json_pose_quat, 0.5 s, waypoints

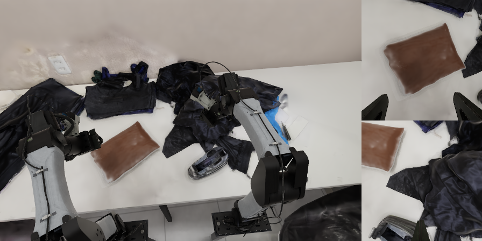R 359 -122 207, 33 48 -81, 74 -67 -9, 0. L 273 299 224, 49 -13 -86, 19 -95 25, 81. Camera -82 -14 837, 57 -3 -82, -9 -100 -3
{"right": {"position": [0.359, -0.122, 0.207], "rotation": [0.165, -0.876, -0.373, -0.259], "gripper": 0.000}, "left": {"position": [0.273, 0.299, 0.224], "rotation": [0.098, 0.957, 0.123, 0.242], "gripper": 0.081}}

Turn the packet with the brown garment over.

{"right": {"position": [0.414, 0.002, 0.140], "rotation": [0.292, -0.680, -0.622, -0.254]}, "left": {"position": [0.272, 0.311, 0.168], "rotation": [0.193, 0.923, 0.215, 0.254], "gripper": 0.080}}
